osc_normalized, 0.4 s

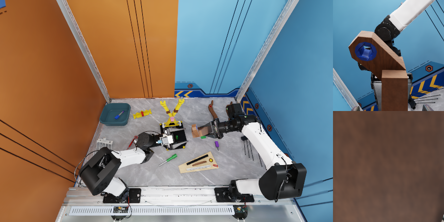R 272 -146 225, 16 81 -56, -79 -23 -56, 43. L 203 -29 300, 3 -95 30, -82 -19 -54, 57. Camera -129 51 876, 64 1 -76, 0 -100 -1

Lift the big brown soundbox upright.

[-0.025, -0.008, -0.013, 0.015, 0.028, -0.010, 1.00, 0.001, -0.008, 0.012, -0.014, -0.036, -0.009, -0.21]
